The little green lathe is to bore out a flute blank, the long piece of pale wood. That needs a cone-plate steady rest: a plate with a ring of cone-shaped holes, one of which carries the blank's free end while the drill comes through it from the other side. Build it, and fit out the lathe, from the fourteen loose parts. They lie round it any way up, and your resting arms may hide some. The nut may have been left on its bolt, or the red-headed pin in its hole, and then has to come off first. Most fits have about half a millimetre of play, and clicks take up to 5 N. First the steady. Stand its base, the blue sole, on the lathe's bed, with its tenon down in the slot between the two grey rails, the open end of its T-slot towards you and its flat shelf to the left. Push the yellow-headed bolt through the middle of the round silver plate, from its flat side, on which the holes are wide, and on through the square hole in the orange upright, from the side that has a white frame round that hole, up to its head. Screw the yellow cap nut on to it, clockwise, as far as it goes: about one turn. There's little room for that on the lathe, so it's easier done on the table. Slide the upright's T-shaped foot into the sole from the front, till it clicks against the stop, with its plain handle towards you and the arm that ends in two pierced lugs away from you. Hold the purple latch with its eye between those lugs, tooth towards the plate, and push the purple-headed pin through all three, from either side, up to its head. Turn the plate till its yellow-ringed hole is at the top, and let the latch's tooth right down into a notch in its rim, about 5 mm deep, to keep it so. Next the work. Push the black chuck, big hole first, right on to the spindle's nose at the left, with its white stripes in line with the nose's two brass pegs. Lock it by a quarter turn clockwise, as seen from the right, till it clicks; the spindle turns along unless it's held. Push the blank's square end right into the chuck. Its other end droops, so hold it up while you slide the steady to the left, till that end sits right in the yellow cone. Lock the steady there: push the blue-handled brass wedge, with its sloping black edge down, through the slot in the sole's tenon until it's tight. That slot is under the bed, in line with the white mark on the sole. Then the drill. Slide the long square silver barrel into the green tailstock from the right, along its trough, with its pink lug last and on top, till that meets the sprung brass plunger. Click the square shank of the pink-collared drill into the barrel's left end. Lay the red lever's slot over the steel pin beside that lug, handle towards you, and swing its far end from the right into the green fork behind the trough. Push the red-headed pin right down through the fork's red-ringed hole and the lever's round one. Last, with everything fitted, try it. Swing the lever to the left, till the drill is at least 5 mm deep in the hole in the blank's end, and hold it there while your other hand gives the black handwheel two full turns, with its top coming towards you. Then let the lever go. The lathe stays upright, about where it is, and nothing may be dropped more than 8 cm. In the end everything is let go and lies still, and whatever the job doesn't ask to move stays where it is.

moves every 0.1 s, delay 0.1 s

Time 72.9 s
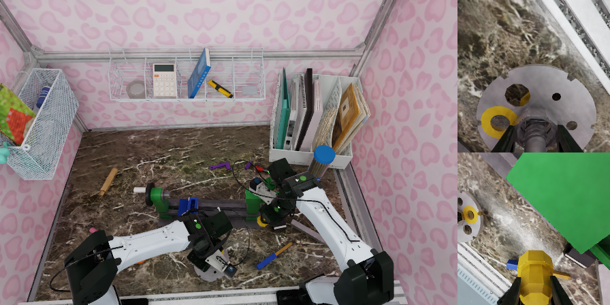C555 R531709328471596500573522565028 L487735302516598489438501421039

hold
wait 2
L500503501
L500506501
L499508501
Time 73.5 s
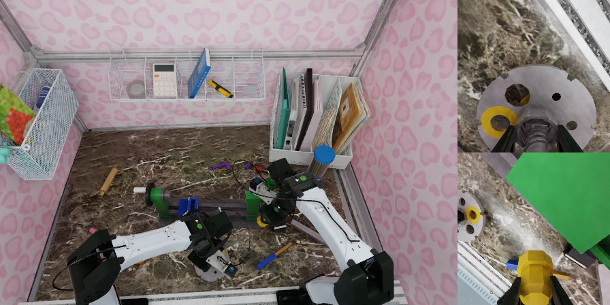C555 R531709328471596500573522565028 L487736302516598489438501421039

L499510501
L499510501
L499510501
L499506501
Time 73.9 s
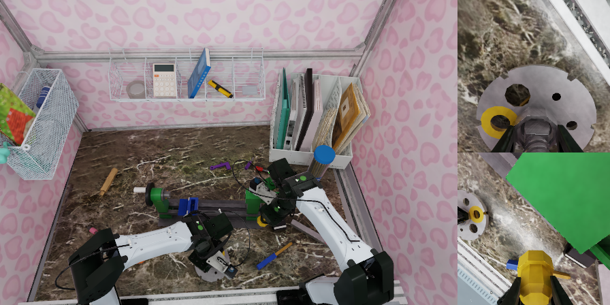C555 R531709328471596500573522565028 L487739302516598489438501421039

L499503501
hold
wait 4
L499501500500500501522
L499501500500500501522
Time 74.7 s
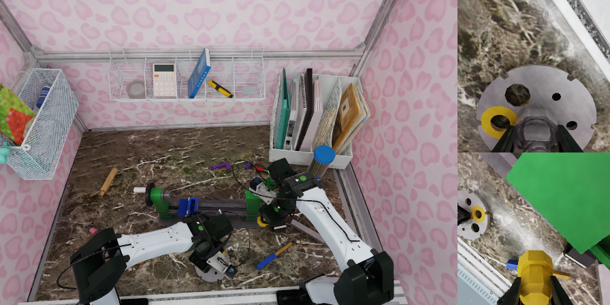C555 R531709328471596500573522565028 L487740302516598489438501421040

L499501500500500501520
hold
hold
hold
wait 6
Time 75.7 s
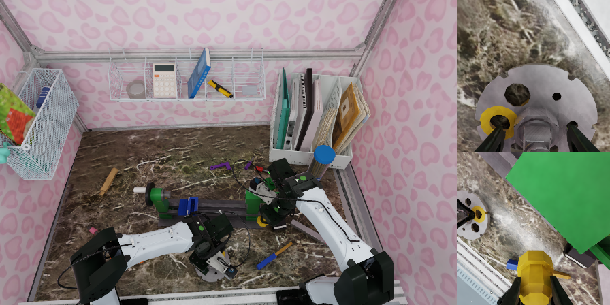C555 R531709328471596500573522565028 L487741302515598489438501421060

hold
hold
hold
L499490502
L498480503
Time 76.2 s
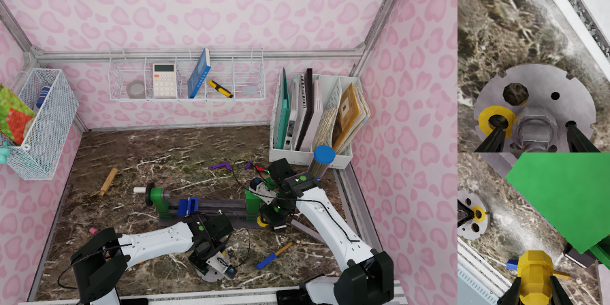C555 R531709328471596500573522565028 L487740302515598489438500421060

L497471504
L496465504
L494461504
L492459504
